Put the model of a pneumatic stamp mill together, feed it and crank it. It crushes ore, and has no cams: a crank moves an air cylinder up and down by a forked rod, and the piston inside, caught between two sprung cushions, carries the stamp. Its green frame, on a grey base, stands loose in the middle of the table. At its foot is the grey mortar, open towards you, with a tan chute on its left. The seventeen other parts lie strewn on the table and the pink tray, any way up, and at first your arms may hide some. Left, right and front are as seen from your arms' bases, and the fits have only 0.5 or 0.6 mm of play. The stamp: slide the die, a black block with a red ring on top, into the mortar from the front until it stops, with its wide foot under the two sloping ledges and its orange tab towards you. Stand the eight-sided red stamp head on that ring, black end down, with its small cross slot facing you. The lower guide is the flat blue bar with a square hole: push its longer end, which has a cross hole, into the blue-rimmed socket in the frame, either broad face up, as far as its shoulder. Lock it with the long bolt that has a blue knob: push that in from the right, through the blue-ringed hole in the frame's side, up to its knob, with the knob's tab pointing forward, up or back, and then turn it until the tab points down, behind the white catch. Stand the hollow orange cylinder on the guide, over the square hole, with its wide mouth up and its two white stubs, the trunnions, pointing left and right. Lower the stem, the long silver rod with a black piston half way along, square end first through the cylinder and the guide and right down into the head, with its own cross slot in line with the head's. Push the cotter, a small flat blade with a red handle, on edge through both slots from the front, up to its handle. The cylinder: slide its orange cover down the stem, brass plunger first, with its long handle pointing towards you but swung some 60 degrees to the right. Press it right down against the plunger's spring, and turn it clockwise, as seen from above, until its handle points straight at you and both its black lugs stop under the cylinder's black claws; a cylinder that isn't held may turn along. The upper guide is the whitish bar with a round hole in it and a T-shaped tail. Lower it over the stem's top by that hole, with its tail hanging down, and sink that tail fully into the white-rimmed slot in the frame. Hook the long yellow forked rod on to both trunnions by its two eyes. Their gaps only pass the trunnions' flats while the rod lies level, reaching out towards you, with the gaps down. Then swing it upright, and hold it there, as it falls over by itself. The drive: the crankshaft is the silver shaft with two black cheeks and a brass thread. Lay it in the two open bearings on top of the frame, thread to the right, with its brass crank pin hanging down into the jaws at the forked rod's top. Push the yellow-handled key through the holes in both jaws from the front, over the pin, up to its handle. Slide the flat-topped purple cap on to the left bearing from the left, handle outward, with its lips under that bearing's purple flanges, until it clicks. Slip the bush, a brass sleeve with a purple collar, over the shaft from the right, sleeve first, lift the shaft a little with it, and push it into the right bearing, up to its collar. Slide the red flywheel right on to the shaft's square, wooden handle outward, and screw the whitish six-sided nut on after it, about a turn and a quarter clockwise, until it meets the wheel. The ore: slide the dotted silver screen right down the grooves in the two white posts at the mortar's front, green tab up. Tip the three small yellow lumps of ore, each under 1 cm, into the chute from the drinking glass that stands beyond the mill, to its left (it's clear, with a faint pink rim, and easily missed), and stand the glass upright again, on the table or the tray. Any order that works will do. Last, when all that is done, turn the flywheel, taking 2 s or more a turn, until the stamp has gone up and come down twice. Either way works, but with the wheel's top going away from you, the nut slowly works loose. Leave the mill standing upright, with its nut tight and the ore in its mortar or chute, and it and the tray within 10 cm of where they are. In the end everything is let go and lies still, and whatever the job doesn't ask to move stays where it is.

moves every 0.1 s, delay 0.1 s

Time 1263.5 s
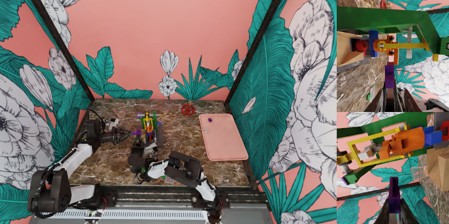C551 R461684355489503599481598495016 L446680355592525531525403502032

L499505504
L499505504
L499505504
L499504503
L500502502
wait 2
